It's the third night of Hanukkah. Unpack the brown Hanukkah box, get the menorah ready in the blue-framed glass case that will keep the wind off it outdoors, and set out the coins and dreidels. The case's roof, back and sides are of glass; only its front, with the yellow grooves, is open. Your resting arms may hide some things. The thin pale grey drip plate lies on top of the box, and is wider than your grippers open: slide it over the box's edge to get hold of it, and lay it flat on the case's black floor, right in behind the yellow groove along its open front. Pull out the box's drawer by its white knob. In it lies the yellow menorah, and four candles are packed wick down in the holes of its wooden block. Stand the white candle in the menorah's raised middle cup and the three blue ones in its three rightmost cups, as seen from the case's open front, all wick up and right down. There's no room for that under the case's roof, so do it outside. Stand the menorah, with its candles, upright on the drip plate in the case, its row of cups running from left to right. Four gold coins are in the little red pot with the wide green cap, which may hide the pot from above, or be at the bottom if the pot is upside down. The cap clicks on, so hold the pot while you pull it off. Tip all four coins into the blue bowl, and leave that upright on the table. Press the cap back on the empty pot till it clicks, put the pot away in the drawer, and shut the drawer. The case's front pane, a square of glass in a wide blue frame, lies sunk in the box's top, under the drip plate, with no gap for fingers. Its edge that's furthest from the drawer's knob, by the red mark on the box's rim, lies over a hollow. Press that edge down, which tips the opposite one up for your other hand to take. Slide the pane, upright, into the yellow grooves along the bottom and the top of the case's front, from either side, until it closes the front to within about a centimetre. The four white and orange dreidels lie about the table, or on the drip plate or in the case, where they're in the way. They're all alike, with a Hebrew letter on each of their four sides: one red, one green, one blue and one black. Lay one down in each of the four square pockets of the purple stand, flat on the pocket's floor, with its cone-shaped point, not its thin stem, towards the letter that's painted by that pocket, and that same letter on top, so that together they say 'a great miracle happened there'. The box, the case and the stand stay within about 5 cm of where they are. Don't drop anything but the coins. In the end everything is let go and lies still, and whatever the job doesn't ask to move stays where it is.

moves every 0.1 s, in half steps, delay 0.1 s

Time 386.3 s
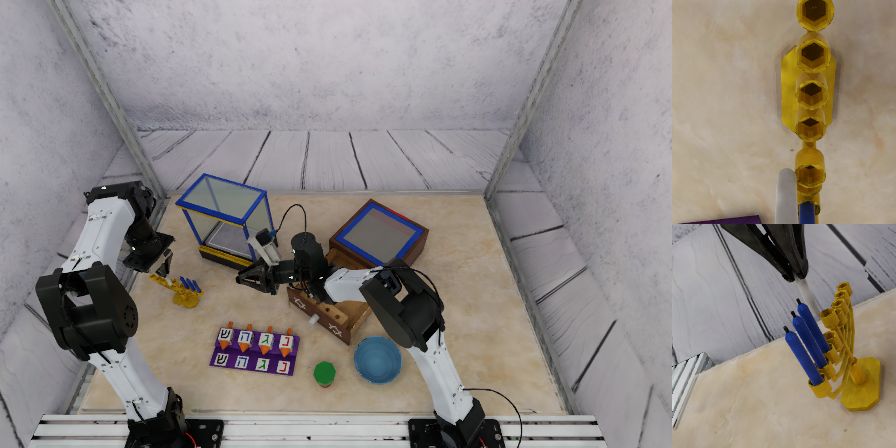C549 R438685362401510494499547588024 L392686365502600495532504595008

L502492502
L504496500
L504500498
L504500498
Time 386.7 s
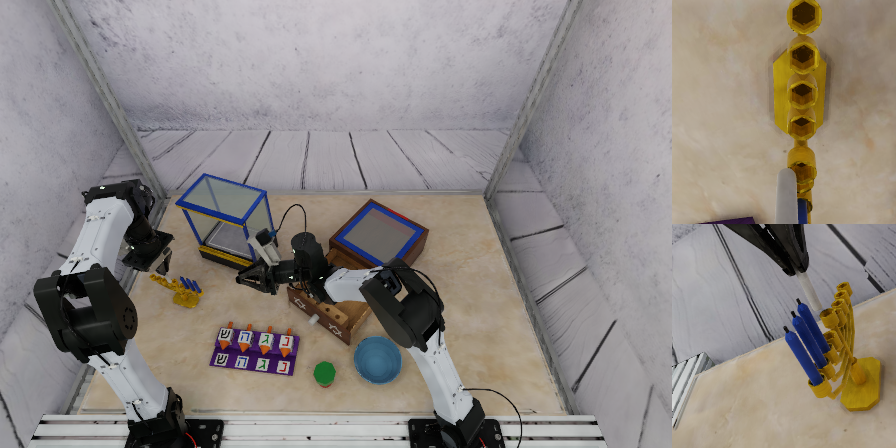C549 R438685362401510494499547588024 L393685366501600498532502595008

L504500498
L504500498
L504500498
L504500498
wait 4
L500496504504500500500
L499494510506500502500
L499496510
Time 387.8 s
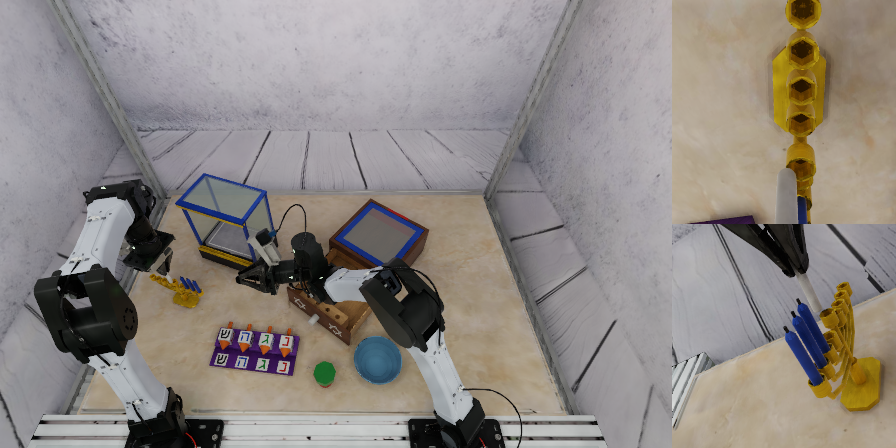C549 R438685362401510494499547588024 L393685366501600498532501595008

L499498508
L498498506
L498498504
L500498504
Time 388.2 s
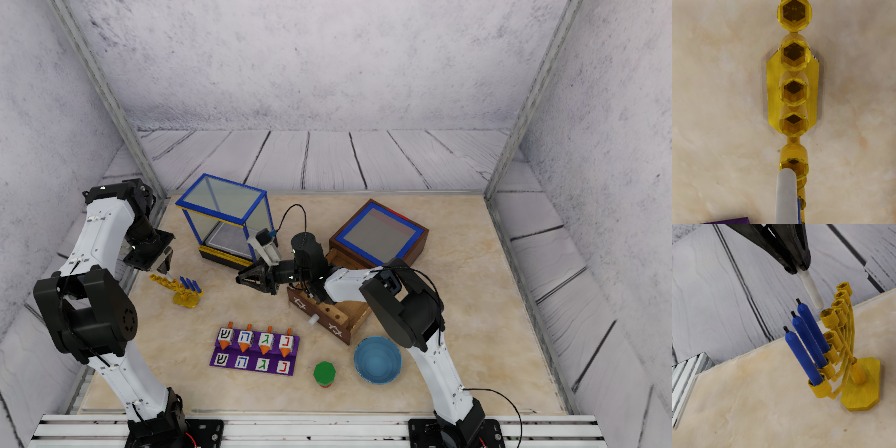C549 R438685362401510494499547588024 L393685367501600500532500595008

hold
L498498504
L498498504
L498498504
L498498504
L498498504
L498498504
L498498504
L498498504
hold
hold
L500500502
hold
L502500502
L504502502
L504502502
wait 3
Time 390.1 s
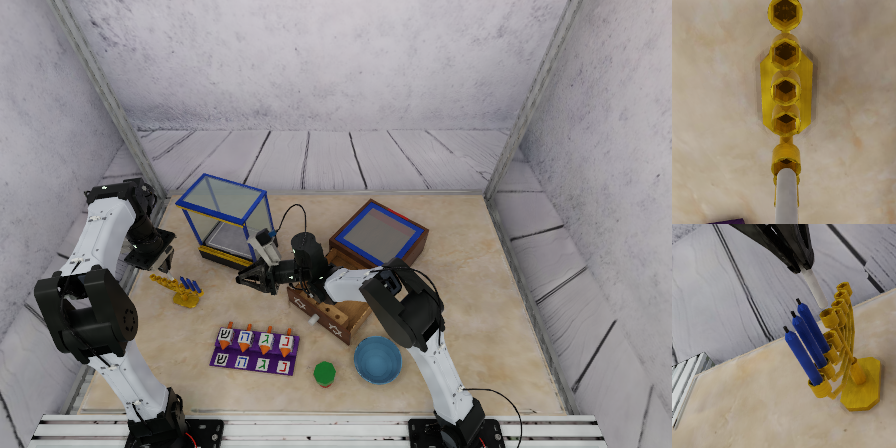C549 R438685362401510494499547588024 L393685367501600500532500595008

hold
hold
L502502498
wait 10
L500502500
L500506500
L500508500
L500510502
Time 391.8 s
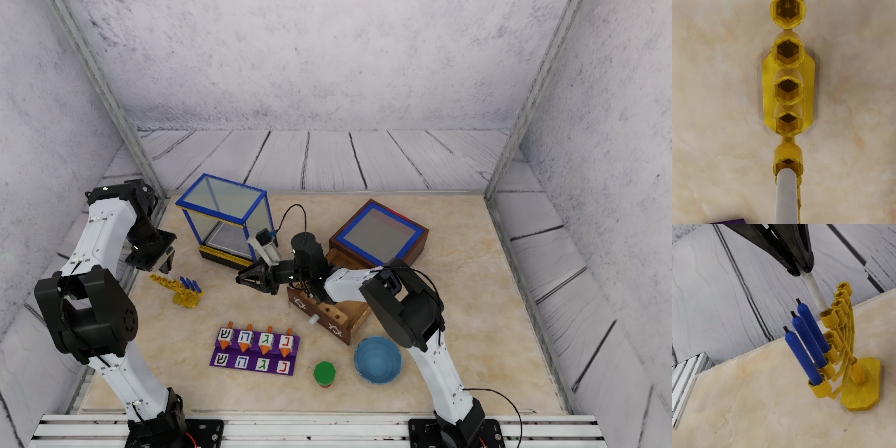C549 R438685362401510494499547588024 L394686367501600500532500595008

L500508502
L500508502
L500506502
hold
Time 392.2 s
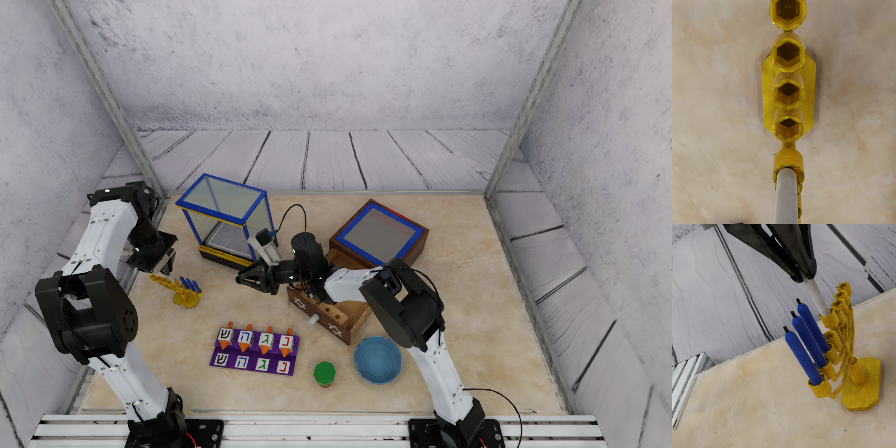C549 R438685362401510494499547588024 L394687367501600500532500595008

hold
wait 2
L500504500
L500506500
L500508500
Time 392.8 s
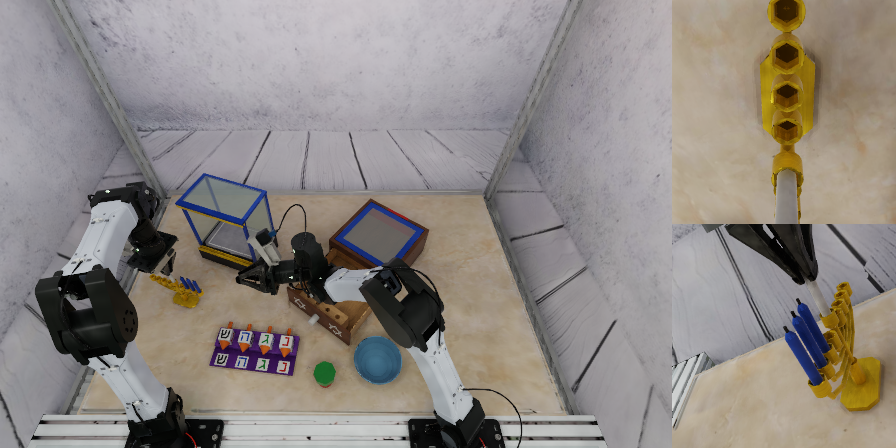C549 R438685362401510494499547588024 L394688367501600500532500595008

L500508500
L500504500
hold
L500500500500500500510
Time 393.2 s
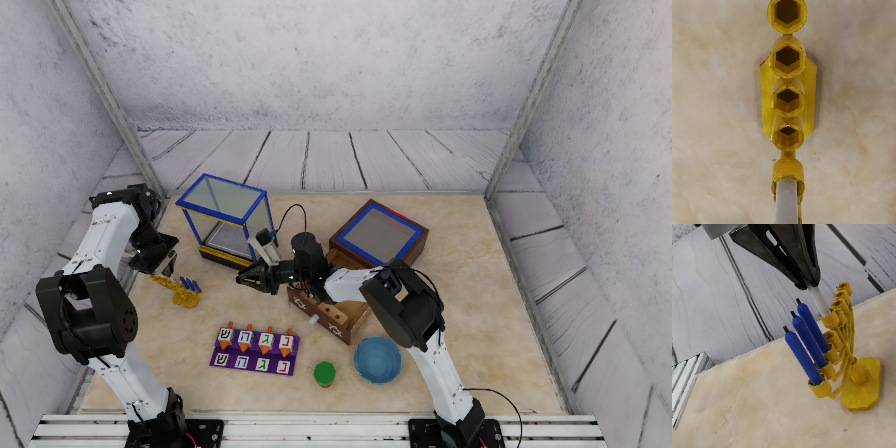C549 R438685362401510494499547588024 L394689367501600500532500595008

L500500500500500500510
L500500500500500500507
hold
hold
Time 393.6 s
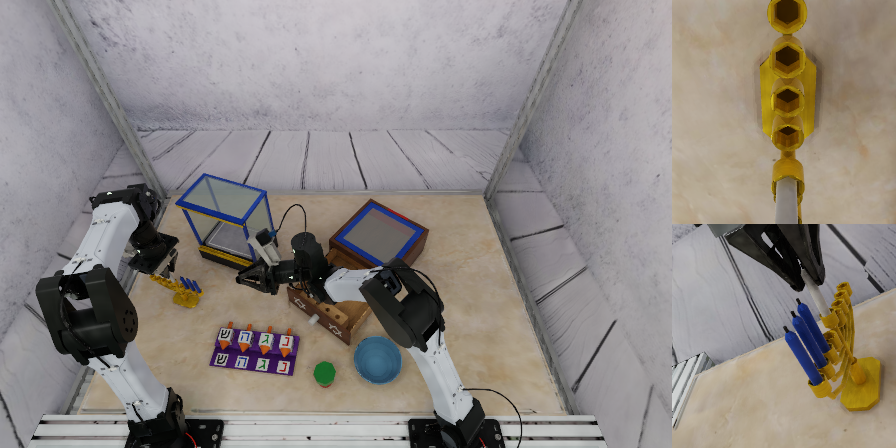C549 R438685362401510494499547588024 L394688367501600500532500595017

hold
L500490500
L500482500
L500458500
L500436500
L500430494506508502522
L499440484506514504522
L492470462525538516512
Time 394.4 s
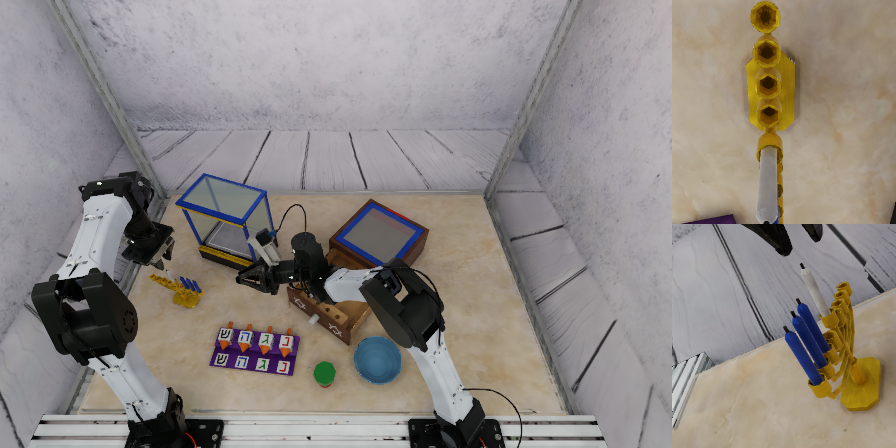C549 R438685362401510494499547588024 L393679368499600505533495594039

L483484457548560529500
L477502455567576538500
L467504484581586543500
L460514509587590546500
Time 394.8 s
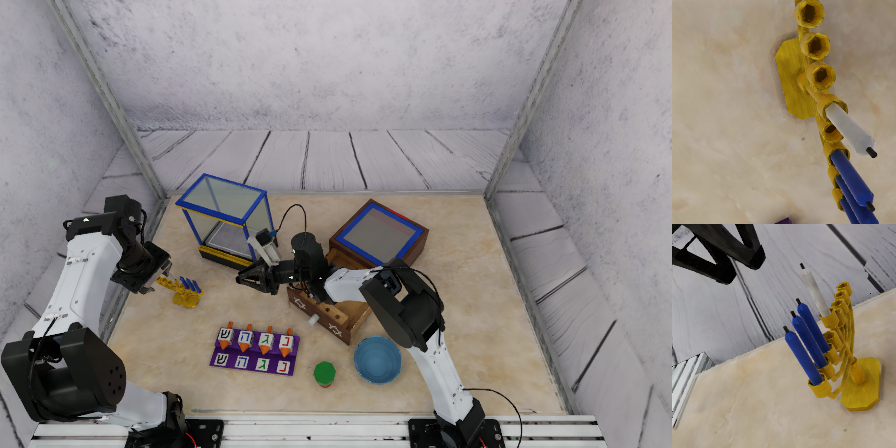C549 R438685362401510494499547588024 L393680353492595529560481578039

L463522518589594548500
L471526520591598550500
L477522518596604554500
L485526515598608558500
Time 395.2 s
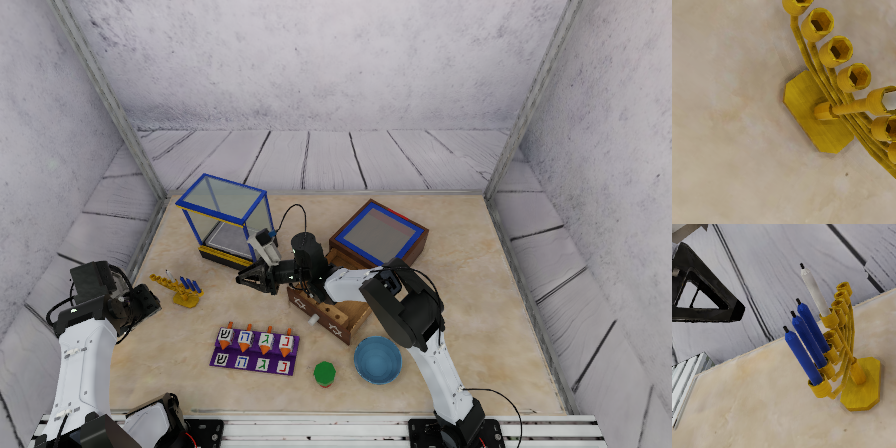C549 R438685362401510494499547588024 L387693345494577563585471544039

L493528510600612560500
L503532510600612562500
L509532509602610561500
L521514543586586557500
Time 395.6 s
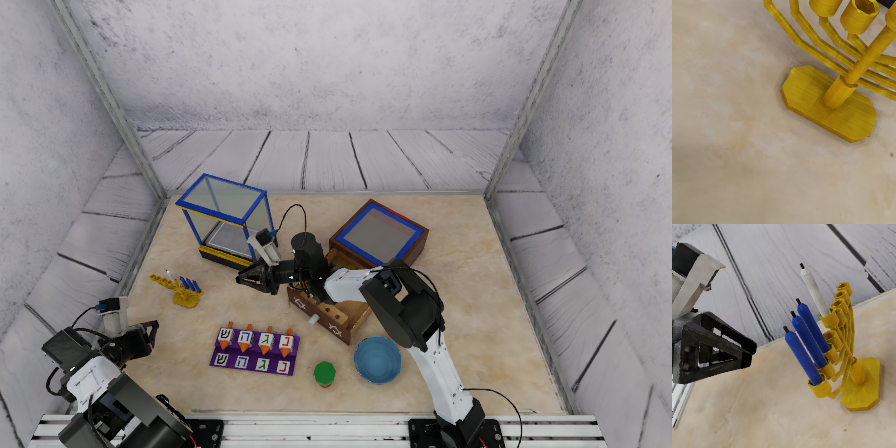C549 R438685362401510494499547588024 L384709341516553583596474498039

L527494570573560551500
L516472565559538544500
L497458546544522533500
L482454527533510522500
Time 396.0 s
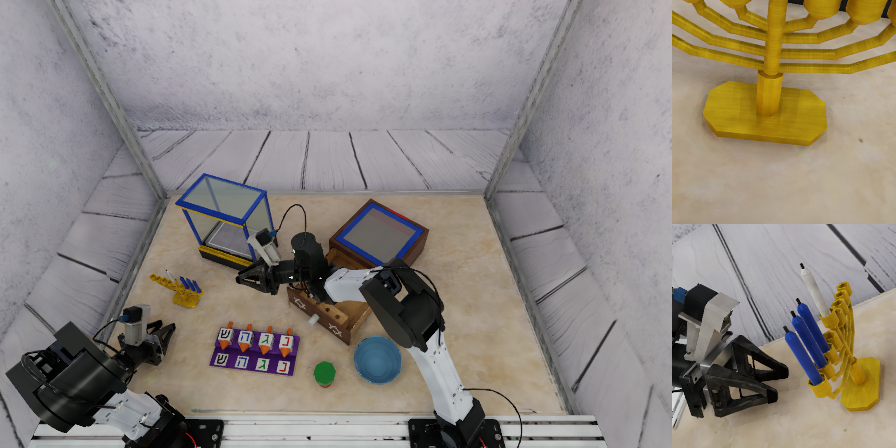C549 R438685362401510494499547588024 L389713348529537588595494471039

L491468515523508511500
L499478508516508503500
L502484506512506499500
L504486504510506497500
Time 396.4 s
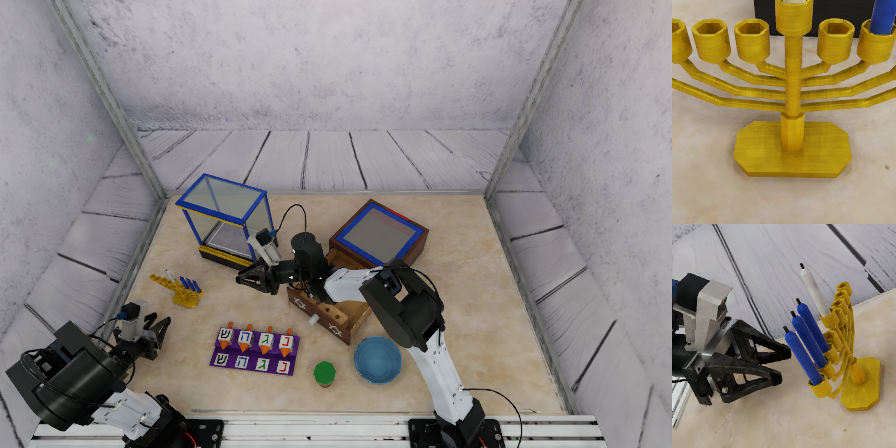C549 R438685362401510494499547588024 L387710349528533590595501470039

L504488504510506497500
L504490502508506497500
L504490502508506497500
L506490500508506497500
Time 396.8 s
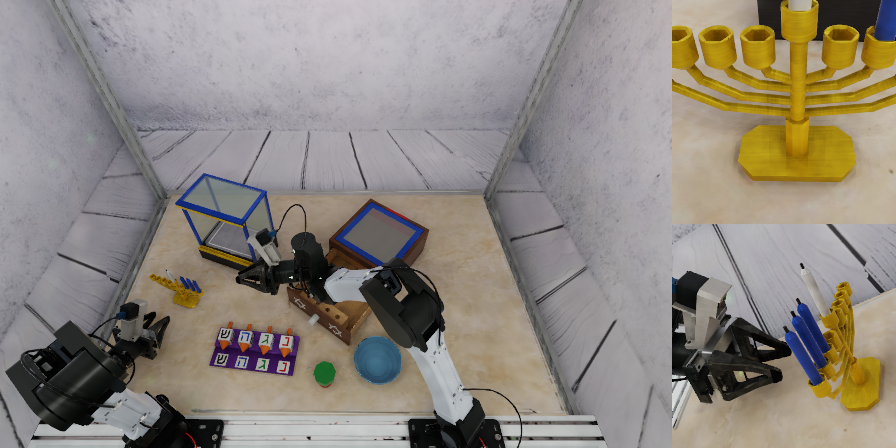C549 R438685362401510494499547588024 L387710349527533590596502471039

L506490500508506497500
L506490502508506497500
L506490502508508497500
L506490500508506497500
L504490500508506497500
L506490502508506497500
L506490502508508497500
L506490502508508497500
L506490500508506497500
L506490502508506497500
L506490502508508497500
L506490502508506497500
L504490502508506497500
L504490502508506497500
L509498513508506497500
L514504527508506497500
L519512539508506497500
L513512545508504501500
